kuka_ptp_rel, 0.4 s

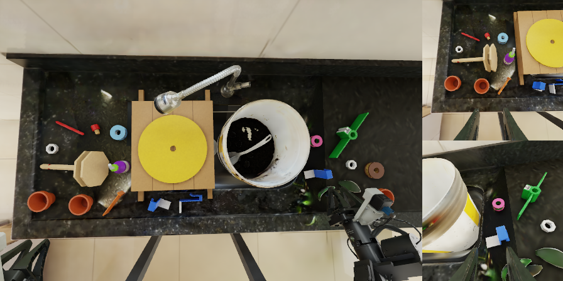R joints -41 97 40 14 -35 -20, 359 -413 126, 83 4 -56, -3 -99 -12, 37. L joints 23 68 62 -52 13 19, 288 308 261, 57 -1 -82, -1 -100 0, 31. Camera 459 -10 692, 8 -7 -99, -1 -100 6

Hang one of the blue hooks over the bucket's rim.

R: PTP_REL {A1 -4.84, A2 7.65, A3 1.85, A4 4.53, A5 -6.30, A6 -9.82}
R: GRIP(37.6)
L: GRIP(31.2)
